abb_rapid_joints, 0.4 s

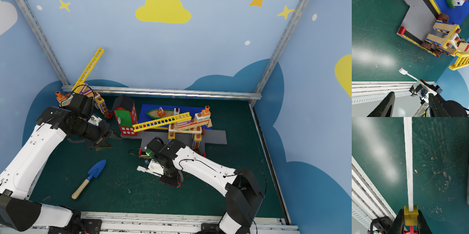R joints 54 94 76 -74 1 -18, 173 -79 119, 0 -3 -100, 95 -32 1, 15. L joints -15 82 88 -76 29 -52, 267 155 254, 18 -54 -82, 49 -68 55, 46. Camera -115 -76 901, 62 -1 -78, 3 -100 3
T_ROB_R: MoveAbsJ [54.1,93.6,76.3,-73.7,0.9,-18.3], vmax, fine, tool0;
T_ROB_R: g_MoveTo 15.1;
T_ROB_L: MoveAbsJ [-14.6,81.6,88.0,-76.1,29.0,-52.1], vmax, fine, tool0;
T_ROB_L: g_MoveTo 46.2;

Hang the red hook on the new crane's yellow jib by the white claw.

T_ROB_R: MoveAbsJ [56.3,98.8,81.7,-74.6,0.1,-20.8], vmax, fine, tool0;
T_ROB_R: g_MoveTo 0.0;
T_ROB_L: MoveAbsJ [-12.8,82.7,83.1,-80.4,33.2,-67.1], vmax, fine, tool0;
T_ROB_L: g_MoveTo 45.9;
